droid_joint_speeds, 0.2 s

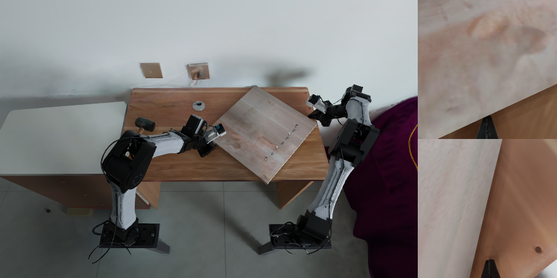R joints -27 152 133 -64 -37 -87, 521 -454 14, 36 50 -79, 87 -48 9, 0. L joints -34 117 66 -4 19 26, 368 0 14, 28 -57 -77, -91 -42 -2, 0. Camera -106 3 905, 49 2 -87, 1 -100 -2

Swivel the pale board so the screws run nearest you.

[0.02, -0.23, -0.64, 0.19, 0.04, 0.04, 1.00, 0.00, 0.04, -0.01, 0.03, -0.04, -0.01, 1.00]
